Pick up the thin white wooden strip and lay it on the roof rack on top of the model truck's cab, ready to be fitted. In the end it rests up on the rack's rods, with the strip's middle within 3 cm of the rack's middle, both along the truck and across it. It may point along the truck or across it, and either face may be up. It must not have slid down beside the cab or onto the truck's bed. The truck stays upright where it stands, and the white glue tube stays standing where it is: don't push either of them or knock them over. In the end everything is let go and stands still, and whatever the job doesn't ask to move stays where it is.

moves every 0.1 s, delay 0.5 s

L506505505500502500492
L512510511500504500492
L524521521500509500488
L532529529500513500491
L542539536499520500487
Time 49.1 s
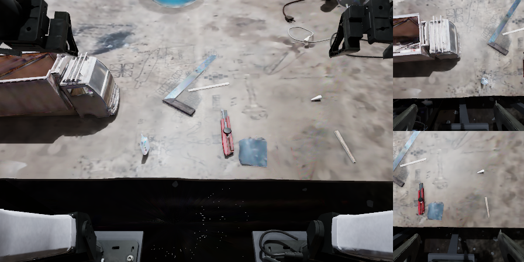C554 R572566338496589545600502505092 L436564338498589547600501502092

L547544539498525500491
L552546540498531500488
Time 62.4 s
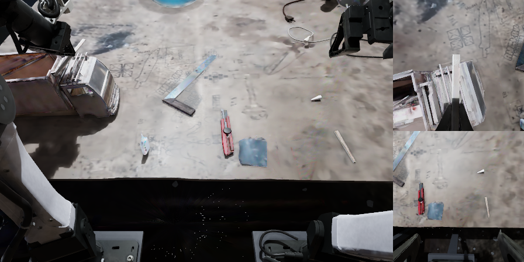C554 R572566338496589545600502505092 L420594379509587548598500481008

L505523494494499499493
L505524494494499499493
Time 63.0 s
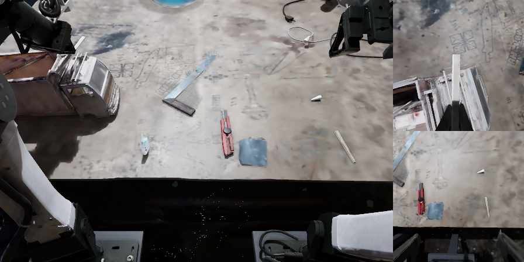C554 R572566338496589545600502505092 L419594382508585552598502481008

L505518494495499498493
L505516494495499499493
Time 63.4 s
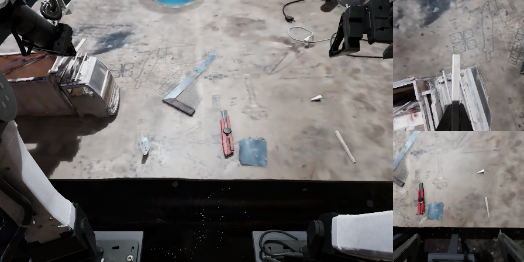C554 R572566338496589545600502505092 L419596382508585551598502481008

L501506499
L500504499
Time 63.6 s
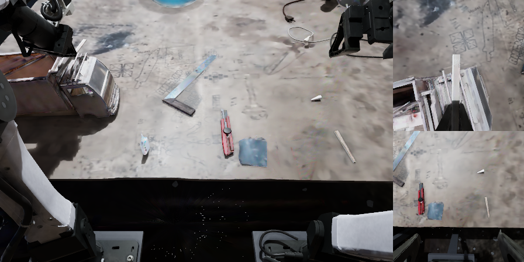C554 R572566338496589545600502505092 L419596381508586551598502481008

L500502499
hold
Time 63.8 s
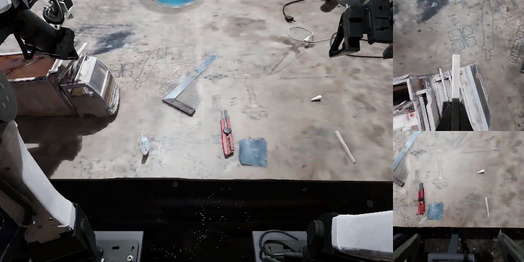C554 R572566338496589545600502505092 L420598380508587549598501481008

hold
L500501499499500500515
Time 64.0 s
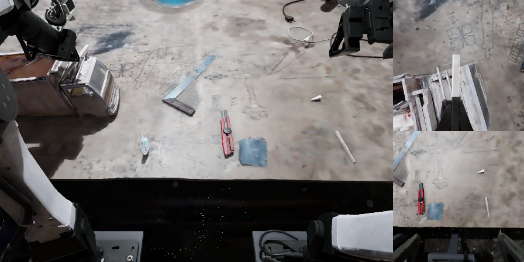C554 R572566338496589545600502505092 L421599380509587548598500482008

L500501499499500500515
L500500500500500500511
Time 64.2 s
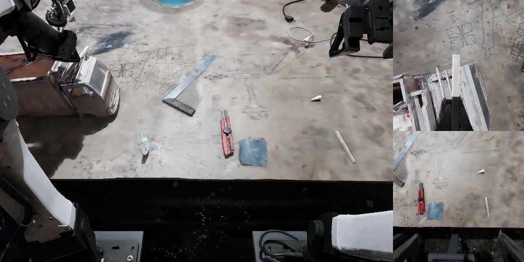C554 R572566338496589545600502505092 L421600380509587548598500482008

hold
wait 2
L500491500
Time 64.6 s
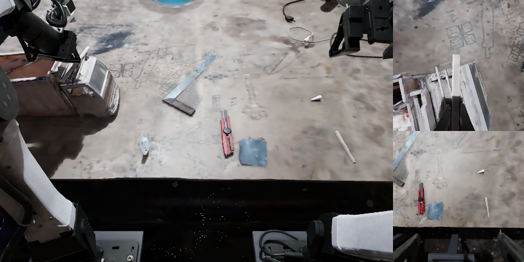C554 R572566338496589545600502505092 L421600380509588547598500482016

L500484500
L497468494501500501518
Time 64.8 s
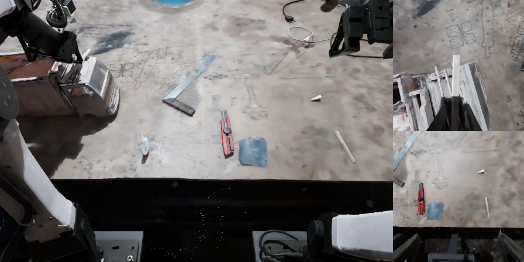C554 R572566338496589545600502505092 L421600380509588547598500482021

L494452490504500502518
L491444484506500502539
L488437479508500503531
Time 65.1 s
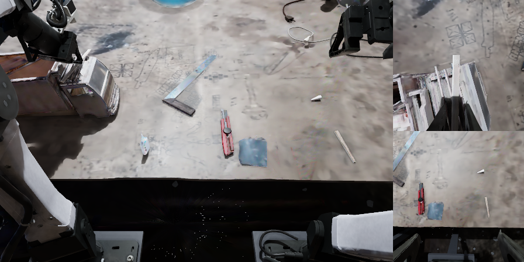C554 R572566338496589545600502505092 L421600380509588547598500482021

L488437481510501503536
L491443486510502503522
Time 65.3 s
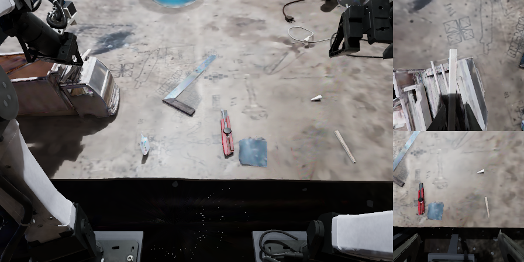C554 R572566338496589545600502505092 L422599377510590543598497482030

L496460493509503502511
L498472499508503502500
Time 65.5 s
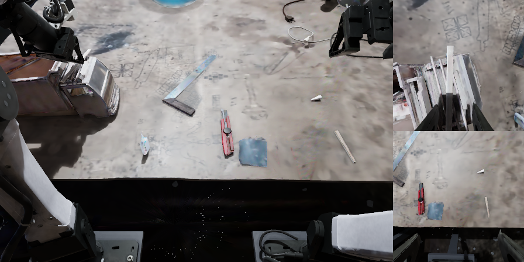C554 R572566338496589545600502505092 L422595374511591540598496482055

L500478500507503501500
L500479500507502501500
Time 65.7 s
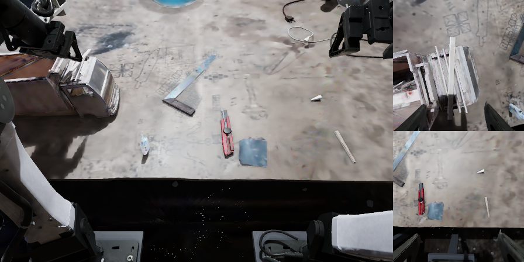C554 R572566338496589545600502505092 L420590371510591540599496484075

L500479500507502501500
L500479500507502501500
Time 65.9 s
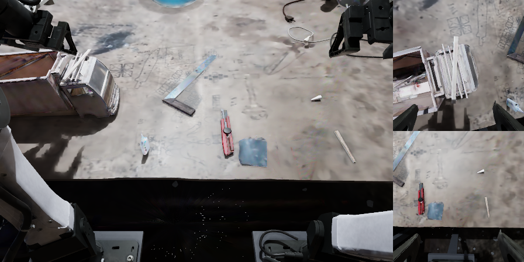C554 R572566338496589545600502505092 L419584369509590542599498484090

L500481500506502501500
L500486500504501501500
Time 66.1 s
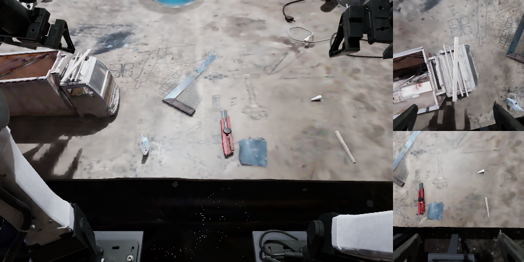C554 R572566338496589545600502505092 L418583368509590542599498483091

L500494500
hold
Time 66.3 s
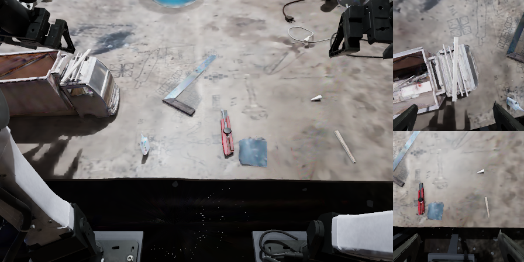C554 R572566338496589545600502505092 L418583368509590542598498483091

L500502500
L500502500
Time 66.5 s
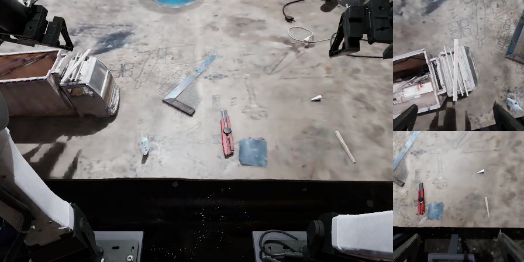C554 R572566338496589545600502505092 L418580368509589545598499482091

L500502500
hold
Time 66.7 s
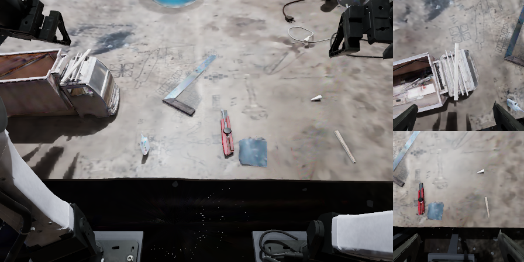C554 R572566338496589545600502505092 L418577369509587548598500481091

L500502500
hold
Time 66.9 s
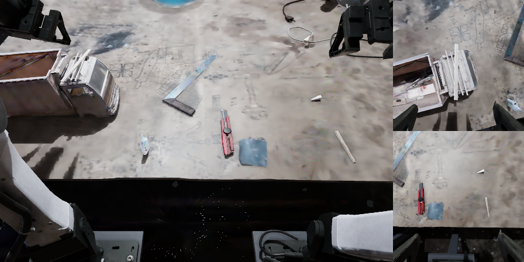C554 R572566338496589545600502505092 L418577368509587548598500481091

L499502500
hold
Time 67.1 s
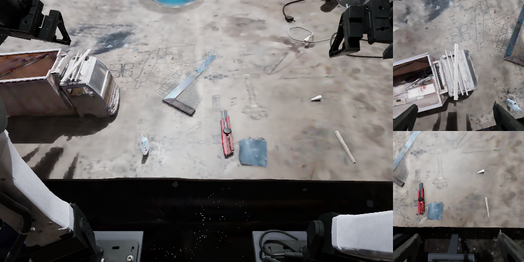C554 R572566338496589545600502505092 L418577368509587548598500481091

hold
hold
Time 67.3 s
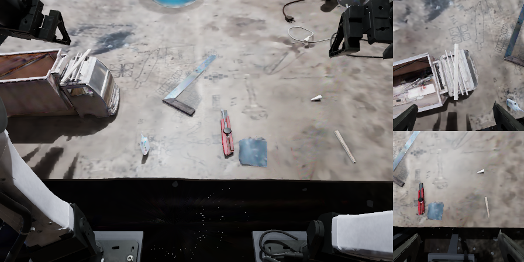C554 R572566338496589545600502505092 L418577368509587548598500481091

hold
hold
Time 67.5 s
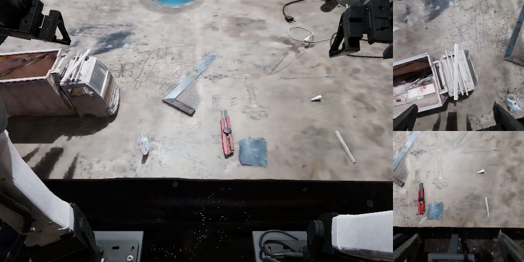C554 R572566338496589545600502505092 L418577368509587548598500481091

hold
hold
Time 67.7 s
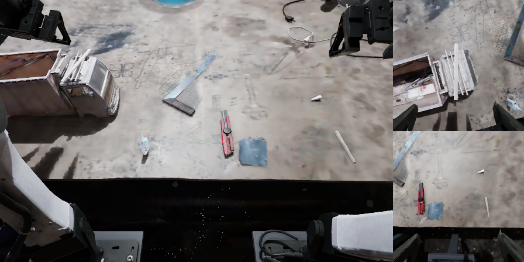C554 R572566338496589545600502505092 L418577368509587548598500481091

hold
hold
